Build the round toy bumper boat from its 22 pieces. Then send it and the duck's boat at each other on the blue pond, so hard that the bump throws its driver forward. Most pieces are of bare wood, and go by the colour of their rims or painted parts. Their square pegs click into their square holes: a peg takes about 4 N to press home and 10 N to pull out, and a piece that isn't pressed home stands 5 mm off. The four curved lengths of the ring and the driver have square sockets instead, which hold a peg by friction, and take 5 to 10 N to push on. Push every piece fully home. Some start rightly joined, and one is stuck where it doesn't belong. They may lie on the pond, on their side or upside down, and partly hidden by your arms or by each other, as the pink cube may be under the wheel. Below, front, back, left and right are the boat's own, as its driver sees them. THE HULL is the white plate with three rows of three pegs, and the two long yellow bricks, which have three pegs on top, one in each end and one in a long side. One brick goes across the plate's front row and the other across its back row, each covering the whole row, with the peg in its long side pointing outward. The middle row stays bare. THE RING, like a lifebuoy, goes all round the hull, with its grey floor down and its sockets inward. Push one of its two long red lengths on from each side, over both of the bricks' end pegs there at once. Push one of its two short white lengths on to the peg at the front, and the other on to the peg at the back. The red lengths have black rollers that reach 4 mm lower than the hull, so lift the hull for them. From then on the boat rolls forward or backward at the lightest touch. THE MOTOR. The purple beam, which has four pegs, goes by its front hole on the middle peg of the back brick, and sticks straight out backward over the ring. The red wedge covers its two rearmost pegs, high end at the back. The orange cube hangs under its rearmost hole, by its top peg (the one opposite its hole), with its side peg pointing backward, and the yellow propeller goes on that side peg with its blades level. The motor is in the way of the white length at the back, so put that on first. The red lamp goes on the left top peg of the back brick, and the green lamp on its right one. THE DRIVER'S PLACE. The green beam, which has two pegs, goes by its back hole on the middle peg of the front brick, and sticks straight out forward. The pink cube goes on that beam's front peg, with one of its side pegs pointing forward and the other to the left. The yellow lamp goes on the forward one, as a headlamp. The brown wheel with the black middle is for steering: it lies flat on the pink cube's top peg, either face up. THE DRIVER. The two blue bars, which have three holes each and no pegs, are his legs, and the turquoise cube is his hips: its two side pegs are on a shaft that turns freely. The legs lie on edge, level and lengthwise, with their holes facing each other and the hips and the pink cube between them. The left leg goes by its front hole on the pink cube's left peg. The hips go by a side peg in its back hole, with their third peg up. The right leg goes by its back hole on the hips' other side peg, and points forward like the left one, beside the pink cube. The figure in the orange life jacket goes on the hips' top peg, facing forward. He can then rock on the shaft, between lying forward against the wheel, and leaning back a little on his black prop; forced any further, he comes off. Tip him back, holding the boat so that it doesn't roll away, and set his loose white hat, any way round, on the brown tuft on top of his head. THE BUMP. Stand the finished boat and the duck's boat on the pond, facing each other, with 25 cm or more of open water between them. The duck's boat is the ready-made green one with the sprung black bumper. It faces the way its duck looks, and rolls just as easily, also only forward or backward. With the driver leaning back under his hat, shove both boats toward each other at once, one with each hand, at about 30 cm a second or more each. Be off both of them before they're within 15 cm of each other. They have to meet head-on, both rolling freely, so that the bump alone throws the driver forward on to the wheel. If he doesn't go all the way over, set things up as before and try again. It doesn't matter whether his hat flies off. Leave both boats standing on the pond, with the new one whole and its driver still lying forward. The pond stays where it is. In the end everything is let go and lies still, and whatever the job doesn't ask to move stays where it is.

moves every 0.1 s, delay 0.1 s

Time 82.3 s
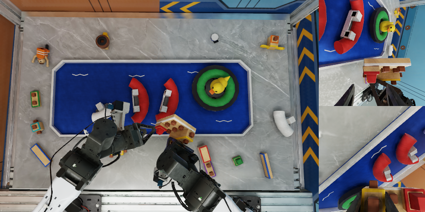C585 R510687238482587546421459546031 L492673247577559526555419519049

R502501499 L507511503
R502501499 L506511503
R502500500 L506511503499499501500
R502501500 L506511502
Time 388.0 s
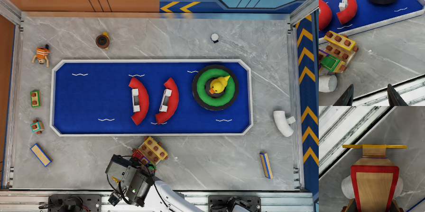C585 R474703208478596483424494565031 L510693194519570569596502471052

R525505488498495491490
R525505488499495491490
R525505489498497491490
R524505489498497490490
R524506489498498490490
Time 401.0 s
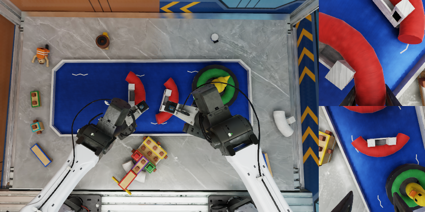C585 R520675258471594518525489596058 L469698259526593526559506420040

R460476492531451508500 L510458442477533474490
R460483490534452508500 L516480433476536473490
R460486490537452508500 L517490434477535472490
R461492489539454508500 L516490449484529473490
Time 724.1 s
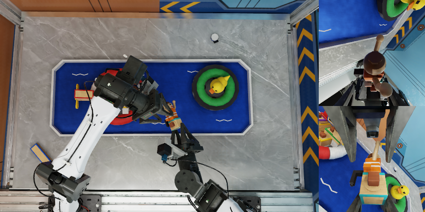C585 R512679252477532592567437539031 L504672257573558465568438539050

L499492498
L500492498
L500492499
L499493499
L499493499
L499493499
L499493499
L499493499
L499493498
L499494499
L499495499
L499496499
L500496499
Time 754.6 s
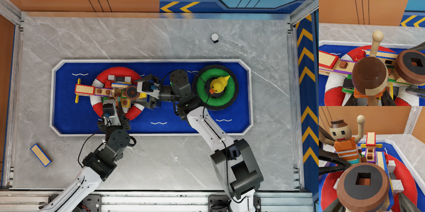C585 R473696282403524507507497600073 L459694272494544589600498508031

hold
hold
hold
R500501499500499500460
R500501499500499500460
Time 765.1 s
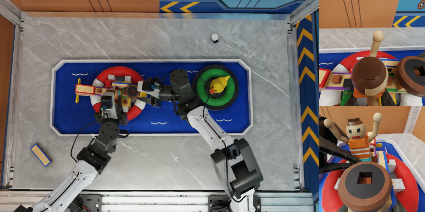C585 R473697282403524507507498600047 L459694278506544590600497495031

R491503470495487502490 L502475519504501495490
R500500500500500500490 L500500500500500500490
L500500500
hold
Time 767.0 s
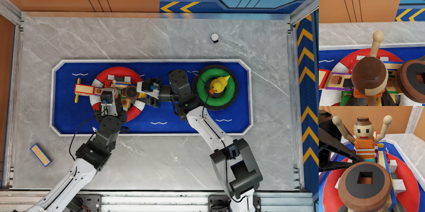C585 R473697281403524506506498600047 L458694278503553585600498497031

L505489501497499496490
L507488501500500495490
L510486501501501495490
L509486502502501495490
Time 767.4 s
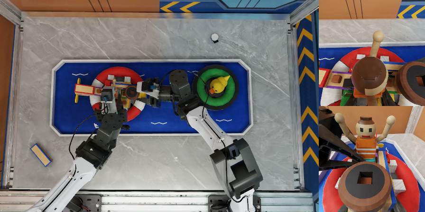C585 R473697281403524506506498600047 L458694278502556583600498499031

L510483503502501495490
R501499501501501500490 L511481504503501494490
L511481504503501494490
L513479504504502494490
L515478505504502493490
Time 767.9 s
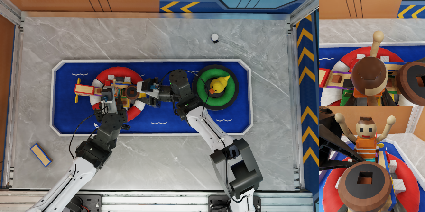C585 R473697281403524506506498600047 L458694278502556583600498499031

R501499502502500500490 L515477505504502493490
R501499502 L516476506505502493490
R501499502 L514478506504502493490
R501499502 L512481505504502494490
R501499502 L511482505504501495490
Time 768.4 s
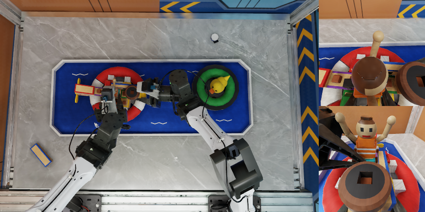C585 R473697281403524506506498600047 L459693278502557582600498499031

R501499502 L511482505504501495490
R500499501 L511482505504501495490
L511482505504502495490
L511482505504502495490
R500499501 L511482505504501495490
R500499501 L511482505504501495490
R500499501 L511482505504501495490
L511482505504501495490
L511482505504502495490
L510483505504501495490
L510483505504502495490
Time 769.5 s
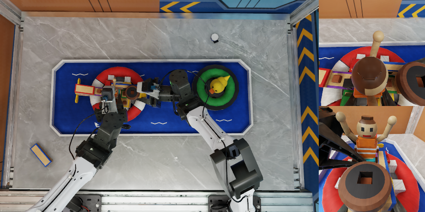C585 R473697281403524506505497600047 L459693278502557582600498499031

L510483505504502495490
L510483505505502495490
L510483505505502495490
L510483505505502495490
L510483505505502495490
L510483505505502495490
L510483505505502495490
L510483505505502495490
L509483505505502495490
L509484505505502495490
L509484505505502496490
L509484505504502496490
R499500498 L508484506506502496490
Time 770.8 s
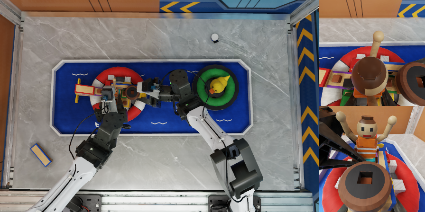C585 R473697281403524506505497600047 L459693278502557582600498500031

R498500495499498500490 L506484507507502496490
R497500493499497501490 L505485509508502496490
R496501490498496501490 L503485510510503496490
R496502487497495501490 L502485511511503496490
R495502484497493501490 L501485511512503496490
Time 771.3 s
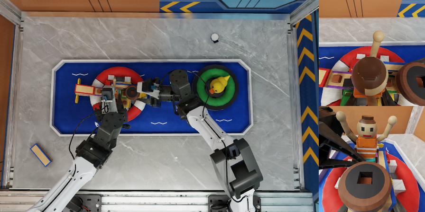C585 R473697281403524506505497600047 L459693278502557582600498499031

R494502481496492501490 L501483512512503496490
R493502478495491501490 L500481513512502496490
R492502475495490502490 L500479514513502496490
R491503472494488502490 L500478515514502496490
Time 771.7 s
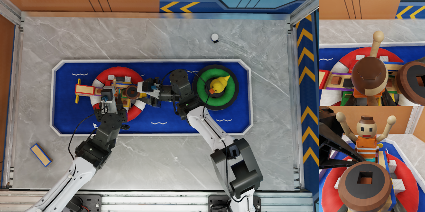C585 R473697281403524506505497600047 L459694279504556583600497497031

R490503469493487502490 L500476515515502495490
R489503467493486502490 L500474516515502495490
R489503464492485503490 L500473517516501495490
R488503461492484503490 L500471518516501495490
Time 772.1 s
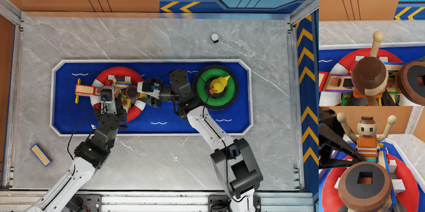C585 R473697281403524506505497600047 L459694279506554584600497495031

R487503458491483503490 L499469518517501494490
R487503459491483503490 L500469518517501494490
R487503456490482503490 L500467519517500494490
R486503453490481503490 L500466519517499494490
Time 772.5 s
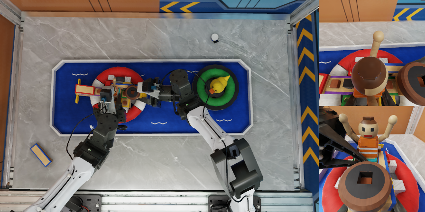C585 R473697281403524506505497600047 L459694279507553585600496494031

R486503450489479503490 L500464520518499494490
R485503447489478504490 L500462521519498494490
R484503445488477504490 L500460521519498493490
R484503442487476504490 L499458522520498493490
R483503439487475504490 L499456523521498492490
R483503436486473505490 L499454524522498492490
R482503434486472505490 L500453524522498492490
R482503434486473505490 L501453524522498492490
R482502435486473505490 L501453524522498492490
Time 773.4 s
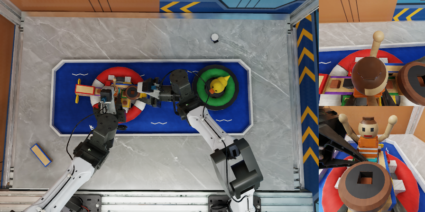C585 R473697281403524506505497600047 L459694279507553585600496494031

R482502435486473505490 L501453524522498492490
R483503435486473505490 L501453524522498492490
R482502435486473505490 L501453524522498492490
R482502435486473505490 L500453524522498491490
R483502435486473505490 L500453524522498491490
R483502435486473505490 L501453524522498491490
R486502448489478504490 L501462519517498493490
R489502458491483503490 L501470515514499495490
R489502460492483503490 L500472514513499495490
R491502467493486502490 L499477512511498496490
R493502473494489502490 L499482510509499497490
R494502477495491501490 L499485508507499498490
R495502481496493501490 L499488507506499498490
R495502484496494501490 L498490506505499498490
R496502486497495501490 L498492505504499499490
R497502489498496500490 L499494504503499499490
R497502492498497500490 L498496503502500500490
R498502495499498500490 L498499501501500500490
R498502496 L498499501
R498502496 L498499501
R498502496 L498499501
R498502496 L498499501
R498502496 L498499501
R498501496 L498499501
R498501496 L498499501
R498501496 L498499501
R498502496 L499499501
R498501495 L499496503504500500490
R498501494 L500493504507500499490
R498501494 L501491505509500498490
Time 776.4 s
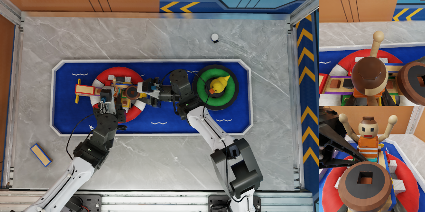C585 R473697281403524505505497600047 L459694279508552585600496493031

R497501491498496500490 L501489506508499498490
R496502488498495501490 L501487508507498498490
R495502486497494501490 L502486509507497498490
R495502483496493501490 L502484510507497498490
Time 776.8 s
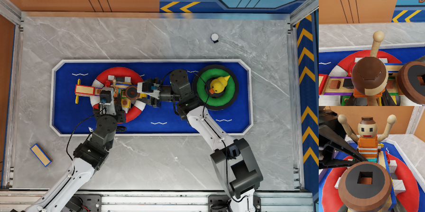C585 R473697281403524505504496600047 L458694279508551586600496493031

R494502480496492501490 L502482511508496498490
R493502478495491501490 L503481512508496497490
R492502475494490502490 L503478513508496497490
R491502472494488502490 L503476514508497497490
R491503470493487502490 L503474516508498496490
R490503467493486502490 L502472517509498496490
R489503464492485503490 L502470518509498496490
R489503462492484503490 L502468519510498496490
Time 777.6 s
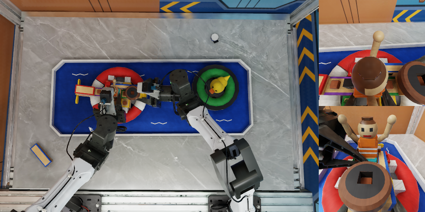C585 R473697281403524505504496600047 L458694279508551586600496493031

R488503459491483503490 L502466519511499495490
R487503456491482503490 L502465519513499495490
R487503453490480504490 L502463520514499495490
R486503450490479504490 L502461520515499494490
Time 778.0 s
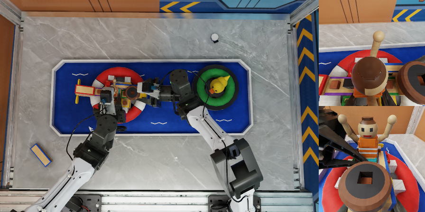C585 R473697281403524505504497600047 L458694279508551586600497492031

R486503448489478504490 L502460521517500494490
R485503446489477504490 L501459521517500494490
R485502443488476505490 L501458521518499493490
R484502440488475505490 L502456521519497492490
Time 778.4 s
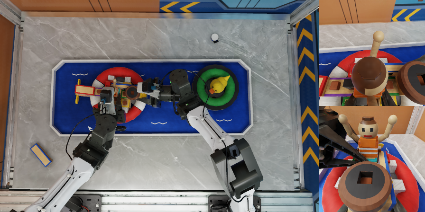C585 R473697281403524505504497600047 L458694279509551585600497491031

R483502437487474506490 L502455522520496492490
R483502434486472506490 L502453522521495491490
R483501432486471506490 L502452522522494491490
R483502430485471506490 L502451523523494490490
R482501427485469506490 L501449524523493490490
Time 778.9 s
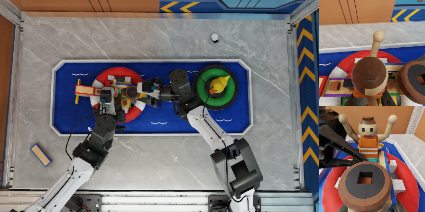C585 R473697281403524505504496600047 L458694279509551586600497491031

R482501427485469506490 L501449525522494490490
R482501428485470506490 L502449525522494490490
R483502428484470506490 L502450525522494490490
R483502428484470506490 L502450525522494490490
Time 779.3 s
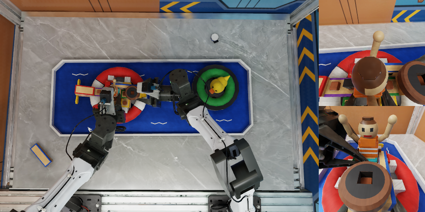C585 R473696281403524505504496600047 L458694279509550586600497492031

R483502428484470507490 L502450525522494490490
R483502428484470507490 L502450525522494490490
R483502428484470506490 L502450525522494490490
R483502427484470506490 L502450525522494490490
R483502428484470506490 L502450525522494490490
R483502427484470506490 L502450525522494490490
R483502427484470506490 L502450524522494491490
R483502428484470506490 L502450525522495491490
R483502427484470506490 L502450525522494490490
R500500500500500500490 L500500500500500500490
hold
R499501497 L499499500
R498501496 L499498500
R498500496 L499499500501499498490
R498500496 L499499500500500495490
R498500496 L499500500500500493490
R498500496 L499500500500501491490
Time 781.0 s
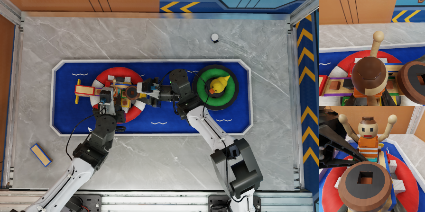C585 R473697281403525505504496600047 L458694279509550586600495492031

R498500496 L500500500500501491490
R498500496 L500500500500500491490
R498500496 L500501500500500493490
R498500497 L500500500500500496490
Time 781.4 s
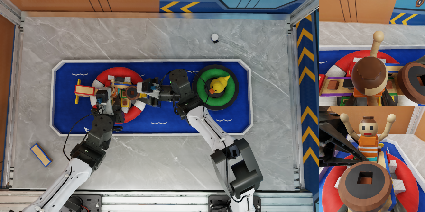C585 R473697281403525505504496600047 L458694279514550586599487492031

R498500497
R498500496
R498500496
R498500496
R498500496
R498500496
R498500496
R498500496
R498500496
R498500496
R498500496 L500500500500500500490
R498500496
R498500496
R498500496
R498500496
R498500496
R498500496
R498500496
R498500496
R498500496
R502499504501501500490 L496508496497499502490
R506498512503504500490 L493516492494499504490
R508497517504506500490 L490521489492498505490
R511496521505508499490 L488525487491498506490
R510496521505508499523 L488525487491498506514
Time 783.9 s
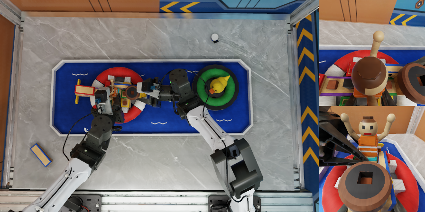C585 R473697281403525505504496600047 L458694279514550586599486492031

R510496521505508499523 L488525487491498506513
R510496521504508500521 L488525487491498506512
R511496522503509500500 L485529487490496508500
R513496523503509500500 L485529487489496508500
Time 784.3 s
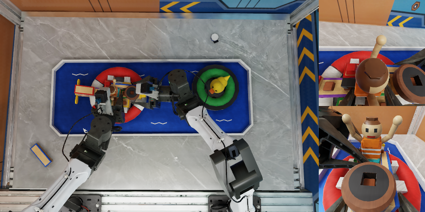C585 R472697280403525504503495600068 L459693279516549586598484490042

R513496524503509500500 L486527488490497508500
R523493522503509500500 L486522481490496507500
R533491521502509499500 L486518472490496507500
R543489519502508499500 L484512463490496507500
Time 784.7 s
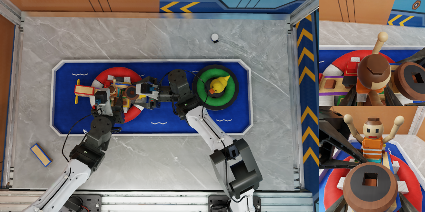C585 R473697279403525502501495600068 L459692277516549586598485490042

R551485517502509499500 L483508459490496507500
R551469517503510500500 L466513458486492507500
R546456516503510500500 L450521458482487508500
R521442509496517497481 L434535456475484509514
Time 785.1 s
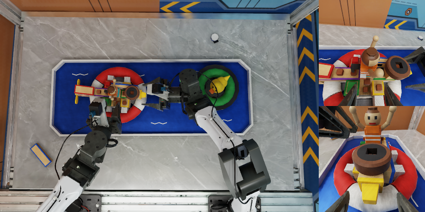C585 R482697279403526502502499600068 L457685269517546587598483490042

R501437502487524494481 L425546455470482510514
R490443496477536496490 L421552454465481512508
R484452494470545498500 L424553452462483512500
R494470497465554504500 L425556448458484510500
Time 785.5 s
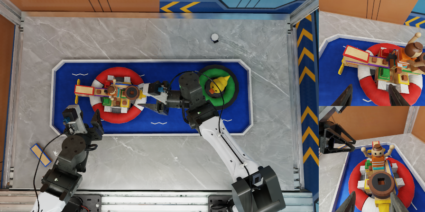C585 R476678270405531511516514598050 L434687261498560580598486512056

R505479506464560509500 L426553445456484508500
R517482511466563517500 L430546444455485503500
R522477514470564525500 L433541442454485499500
R529471514474563533500 L437538440453486493500
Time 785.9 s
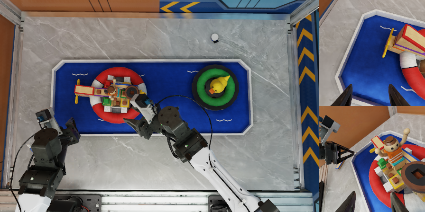C585 R470680258415540535552547571050 L408694253481580558593496536056

R533466513477562539500 L443536437453486488500
R540465512480560546500 L449530436456485482500
R545464509482559550500 L456525436459484477500
R552466507484556554500 L467520438465485475500
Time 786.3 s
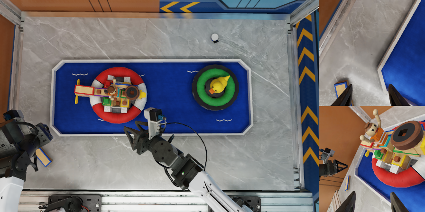C585 R473683249427535559560575529050 L384699243481594528583500556056

R557466505486554557500 L478518441469486474500
R559466506489549556500 L498521449475491477500
R560467506492545554500 L511525458480495480500
R554468510495538548500 L520520466483499485500
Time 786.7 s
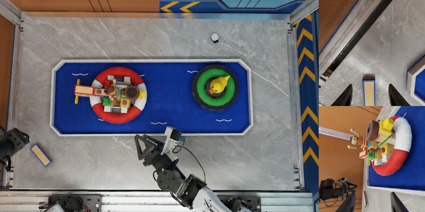C585 R481685242439526575539592499050 L373701236490599514574498568056

R549469512497533541500 L522513471485500488500
R540468518500527531500 L521512472485500489500
R532469521502522523500 L520512472485500490500
R528471521504519517500 L519512472485499490500
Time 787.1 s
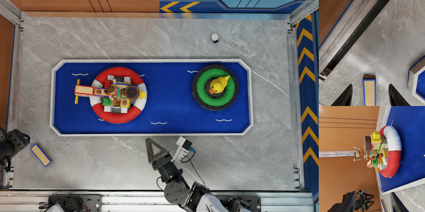C585 R488684240449518584512598487050 L373702235493599513574496568056

R526474520504517514500 L518512472485499490500
R526476519504516512500 L518512472485499490500
R525478518504515511500 L518512472485499490500
R525478518504515510500 L518512472486499490500
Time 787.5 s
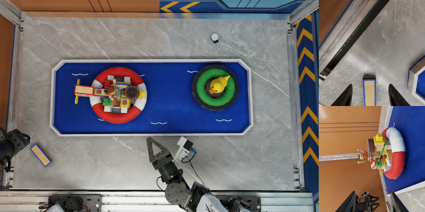C585 R488682241449516585508599487050 L373702235493599513574496568056

R525479518504515510500 L518512472486499490500
R526480518504515509500 L518511474486500491500
R526480518504515509500 L517510475487500491500
R526480518503515509500 L517510475487500491500
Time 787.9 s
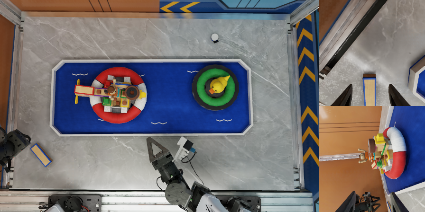C585 R488682241449515585508599487050 L374702234494599512574496568056

R526480518503515509500 L516510475487499491500
R526480518503515509500 L516510476487500491500
R526480518503515509500 L516510476487500491500
R526481518503515509500 L516510477488500492500
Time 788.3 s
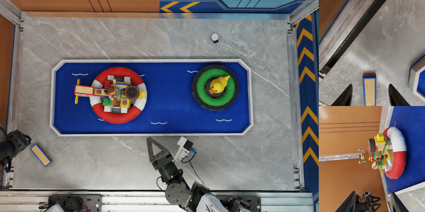C585 R489681241450514585506599487050 L374702234495599511574497568056

R523484515503514508500 L516509477488500492500
R518489512503511505500 L515509477488500492500
R515493509502509503500 L515509477488500492500
R514495509502508503500 L515509477488500492500
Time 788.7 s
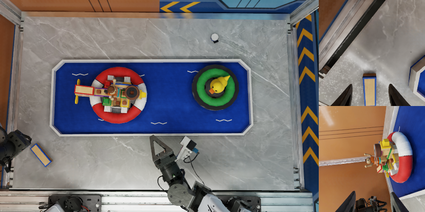C585 R491678243453511588501599488050 L374702234495599511574497568056

R514495509502508502500 L515509477488500492500
R514495508502508502500 L515509477488500492500
R514496508501508502500 L515508477488500492500
R514496508501508502500 L515507479489500493500
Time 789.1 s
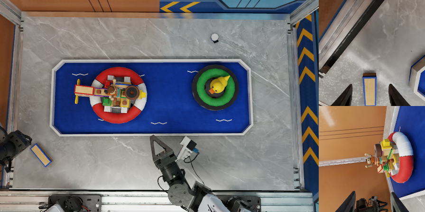C585 R491678243453511588501599488050 L375703233496599509574497568056

R513496508501508502500 L513505482491500494500
R513496508501508502500 L511503484492500495500
R513496508501508502500 L510503484493499495500
R513496508501508502500 L510503485493499495500
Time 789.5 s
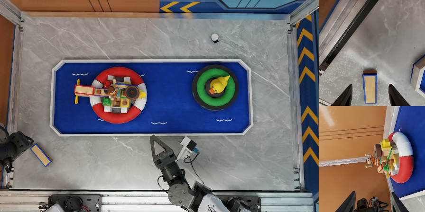C585 R491678243453511588501599488050 L375704232498600507573497568056

R513496508502508502500 L510503485493499495500
R512496507501507502500 L510503485493500495500
R509497506501505501500 L510503485493500495500
R506497504501504501500 L510503485493500495500
